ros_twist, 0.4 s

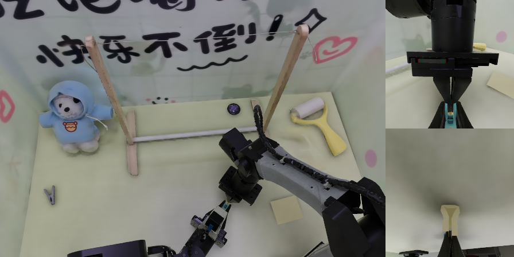R 196 -129 36, -23 24 -94, -64 -76 -4, 2. L 170 -107 71, 76 -65 -10, -65 -76 -1, 15. Camera 32 -18 852, 43 -2 -90, -7 -100 -1

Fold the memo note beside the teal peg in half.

right_twist: {linear: {x: 0.000, y: 0.000, z: 0.000}, angular: {x: 0.00, y: 0.00, z: 0.00}}
right_gripper: {position: 0.002}
left_twist: {linear: {x: 0.000, y: 0.000, z: -0.001}, angular: {x: 0.00, y: 0.00, z: 0.00}}
left_gripper: {position: 0.000}
